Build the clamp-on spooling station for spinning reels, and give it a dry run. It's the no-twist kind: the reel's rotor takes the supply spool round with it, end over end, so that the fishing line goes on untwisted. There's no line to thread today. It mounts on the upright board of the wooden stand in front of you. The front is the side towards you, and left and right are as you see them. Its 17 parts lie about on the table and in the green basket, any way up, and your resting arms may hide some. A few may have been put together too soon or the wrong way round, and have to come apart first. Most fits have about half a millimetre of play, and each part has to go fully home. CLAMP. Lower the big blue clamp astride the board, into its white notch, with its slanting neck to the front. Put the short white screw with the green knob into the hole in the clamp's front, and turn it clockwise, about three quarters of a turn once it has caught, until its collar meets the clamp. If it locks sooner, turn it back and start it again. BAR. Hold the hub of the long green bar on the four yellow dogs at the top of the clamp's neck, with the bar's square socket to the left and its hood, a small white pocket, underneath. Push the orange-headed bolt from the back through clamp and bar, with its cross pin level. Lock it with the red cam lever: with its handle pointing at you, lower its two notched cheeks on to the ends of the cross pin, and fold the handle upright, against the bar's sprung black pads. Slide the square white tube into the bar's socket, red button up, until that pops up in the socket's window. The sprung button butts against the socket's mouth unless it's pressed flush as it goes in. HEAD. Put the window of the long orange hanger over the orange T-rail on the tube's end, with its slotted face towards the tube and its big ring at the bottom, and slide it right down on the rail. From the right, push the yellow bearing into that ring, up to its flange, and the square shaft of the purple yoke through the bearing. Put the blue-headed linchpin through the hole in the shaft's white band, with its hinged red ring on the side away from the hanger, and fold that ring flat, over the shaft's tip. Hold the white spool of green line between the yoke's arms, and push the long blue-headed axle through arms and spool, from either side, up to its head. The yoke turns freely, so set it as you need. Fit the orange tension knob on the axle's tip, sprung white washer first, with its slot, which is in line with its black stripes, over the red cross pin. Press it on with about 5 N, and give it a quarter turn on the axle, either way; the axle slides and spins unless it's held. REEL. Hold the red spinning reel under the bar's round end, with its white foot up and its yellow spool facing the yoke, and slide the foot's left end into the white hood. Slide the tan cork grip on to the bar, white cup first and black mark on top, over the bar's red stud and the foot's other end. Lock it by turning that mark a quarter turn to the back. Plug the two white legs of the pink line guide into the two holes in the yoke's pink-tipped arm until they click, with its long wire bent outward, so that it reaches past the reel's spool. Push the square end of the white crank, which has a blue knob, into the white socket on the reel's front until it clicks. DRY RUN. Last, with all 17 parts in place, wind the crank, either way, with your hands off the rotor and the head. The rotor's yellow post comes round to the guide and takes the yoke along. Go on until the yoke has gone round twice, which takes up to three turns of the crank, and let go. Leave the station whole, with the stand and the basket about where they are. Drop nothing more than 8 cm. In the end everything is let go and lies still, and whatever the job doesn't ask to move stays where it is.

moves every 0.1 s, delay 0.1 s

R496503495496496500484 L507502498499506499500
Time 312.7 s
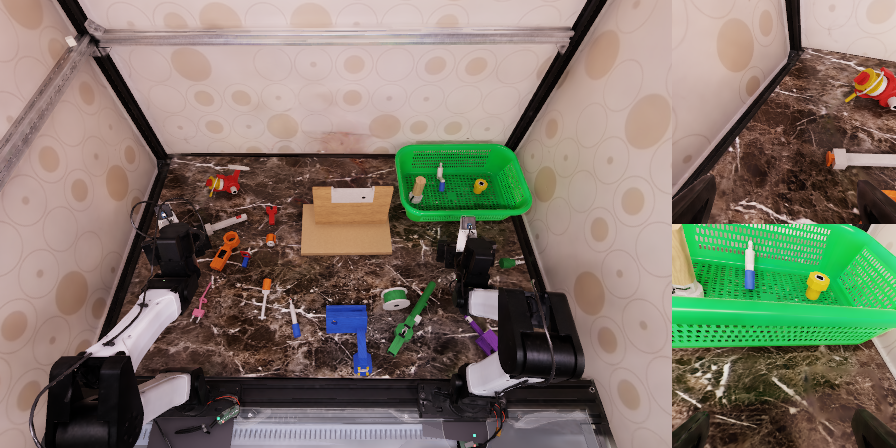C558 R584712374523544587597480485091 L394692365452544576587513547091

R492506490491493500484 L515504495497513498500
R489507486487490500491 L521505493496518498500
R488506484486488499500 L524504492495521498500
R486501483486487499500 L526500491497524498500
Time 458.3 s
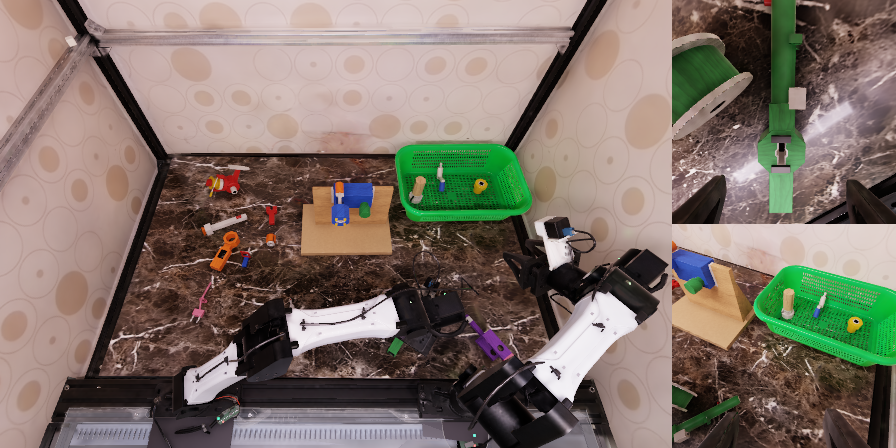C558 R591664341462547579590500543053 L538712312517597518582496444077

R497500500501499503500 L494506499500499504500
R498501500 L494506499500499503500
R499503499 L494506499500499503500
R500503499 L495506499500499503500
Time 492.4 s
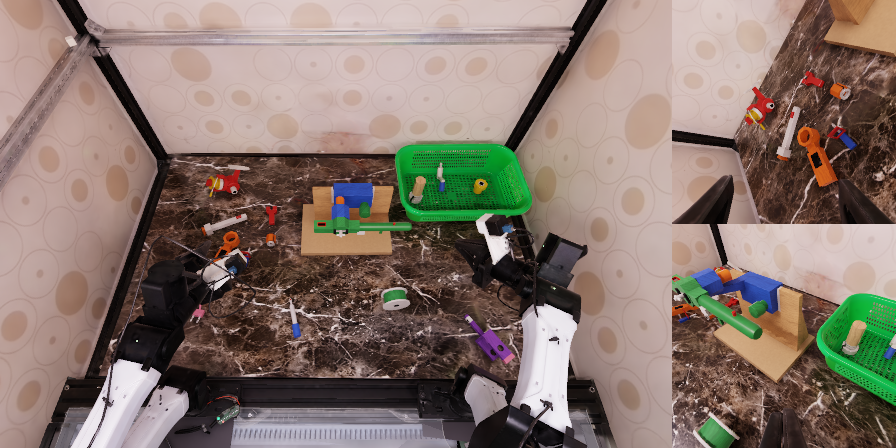C558 R563671346439536571577507563000 L429680344514546588550573454067

R516498504504508495500 L504502527494487489500
R517498507504508494500 L508509536490484487500
R518498507504508494500 L509511538489482486500
R518499507504509493500 L507510538490479486500
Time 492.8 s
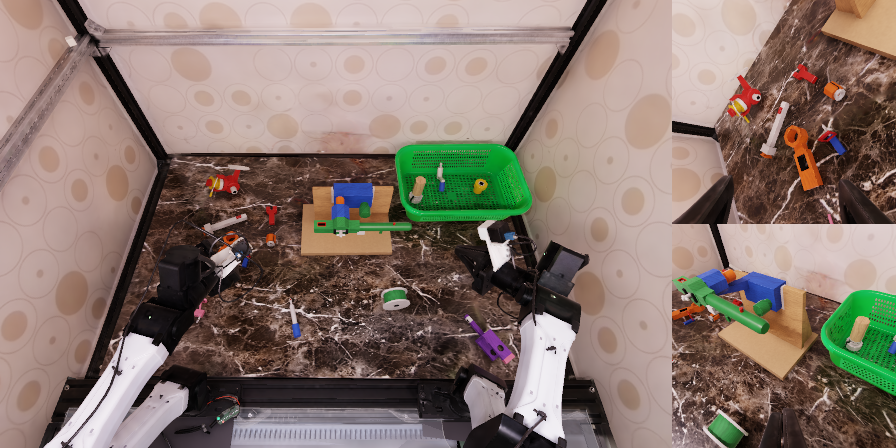C558 R562671344439535571577509563000 L431685350510556582559563450067

R518499508504509493500 L507509538490478486500
R516498508504508493500 L507510537489478486500
R514497507505506493500 L507513535488478486500
R510497506504504494500 L507517533486478487500
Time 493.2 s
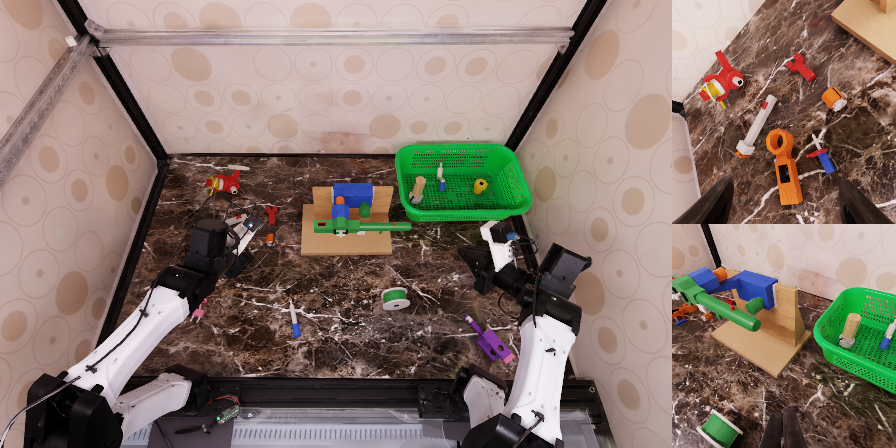C558 R565671345443536574580507559000 L434692361502568574574548454067

R506498504503503496500 L507519530485478488500
R502499502 L507520530484478488500
L506522529484478488500
L505523528483477487500
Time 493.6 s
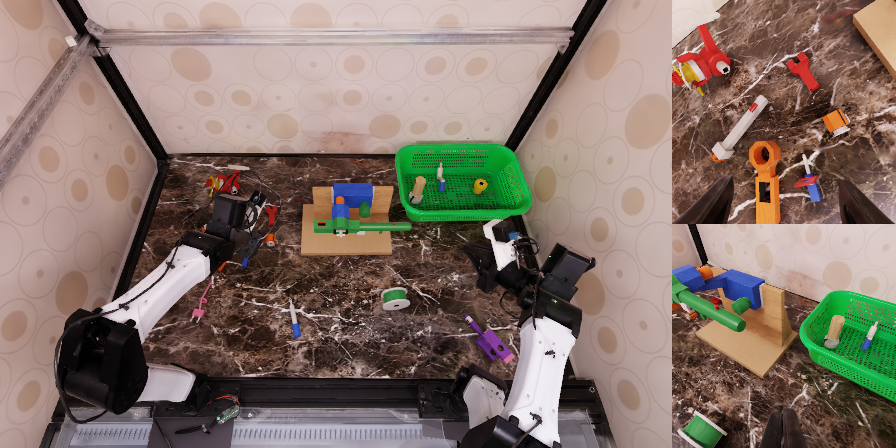C558 R567671346447536577583502556000 L437697372497578563587533463067

L503525526482477487500
L504526525481478487500
L503527523481478487500
L504528521480478488500
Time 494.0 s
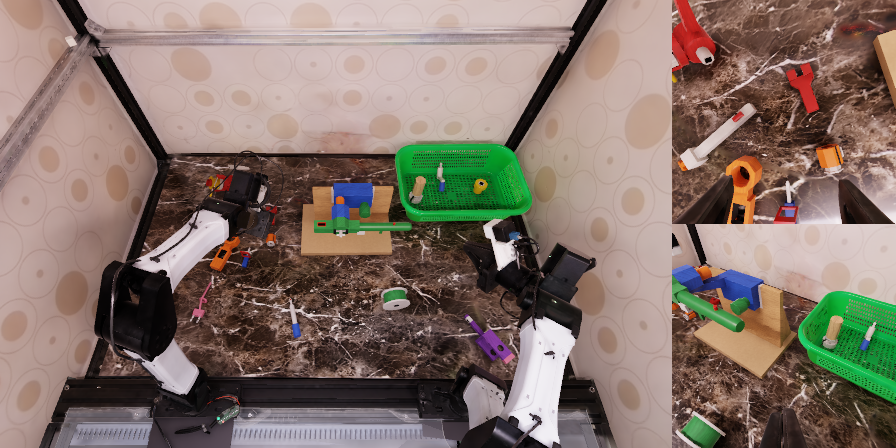C558 R567671346447536577583501556000 L440702383495586550596519477067

L505529519479478488500
L505527521481480489500
L503525519484482491500
L501522515486485493500
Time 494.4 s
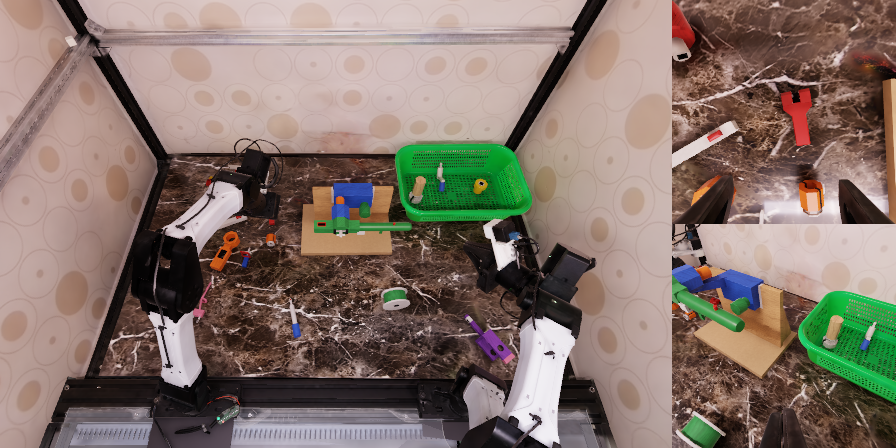C558 R567671346447536577583501556000 L443707394497593538600506494067

L499518505489490495500
L499517504490492497500
L499517503491493498500
L500517508493494498500
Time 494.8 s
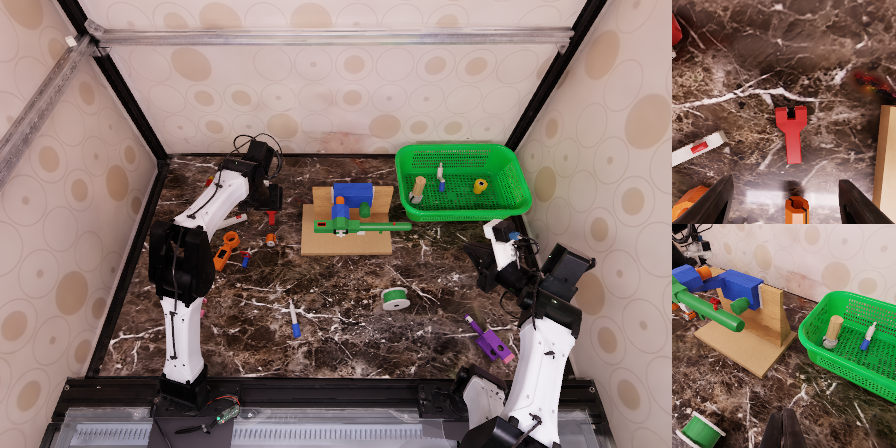C558 R567671346447536577583501556000 L445709399499595532600500502067

L499519505493495498500
L498519504493495498500
L498517504494495498500
L497516505494495499500
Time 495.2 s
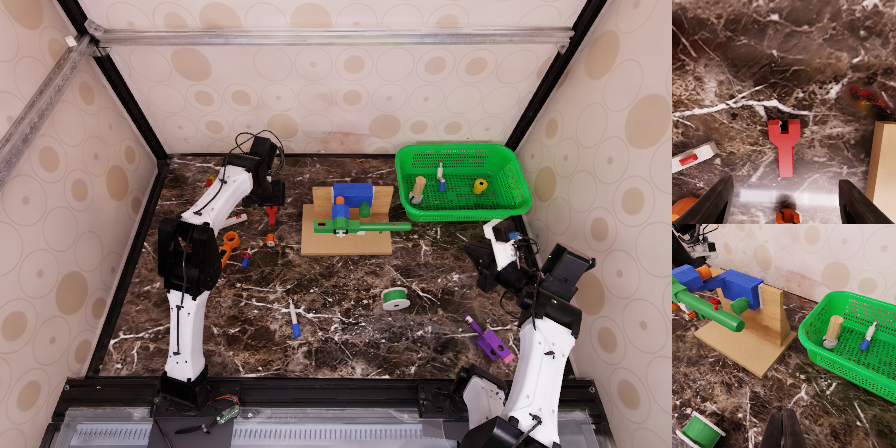C558 R567671346447536577583501556000 L446711403500595531600498506067

L497517504494496499500
L497517504494496499500
L496517500494497499500
L495516498494497500500
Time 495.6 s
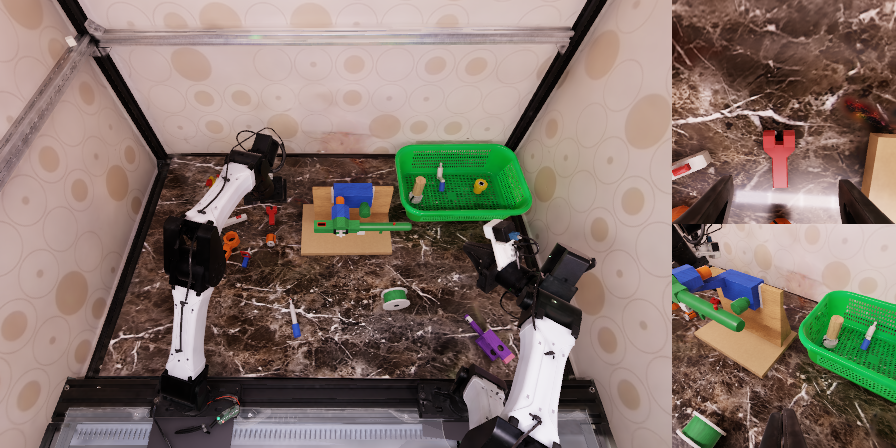C558 R567671346447536577583502556000 L447711405500595530600497507067

L494515497494497500500
L494514497495497500500
L495514497495497500500
L495515497495498500500
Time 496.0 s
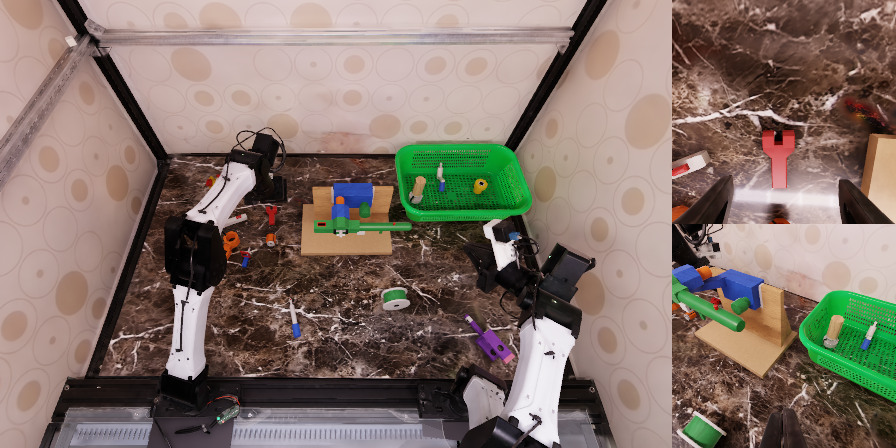C558 R567671346447536577583502556000 L447712405500596529600497508067

L495513497495498500500
L497509498497499500500
L499502499
L501498500
